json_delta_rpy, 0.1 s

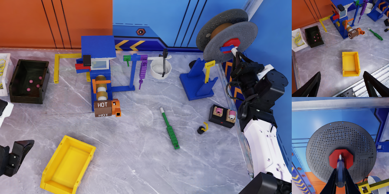R 461 -426 330, 100 0 -4, -4 4 -100, 16. L 197 220 340, 62 -29 -73, -43 -90 0, 86. Camera 6 2 847, 50 -16 -85, -9 -99 14

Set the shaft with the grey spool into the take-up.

{"right": {"position": {"x": 0.0, "y": -0.2, "z": -6.7}, "rotation": {"roll": 0.2, "pitch": 0.3, "yaw": -0.1}, "grip": 0.01}}
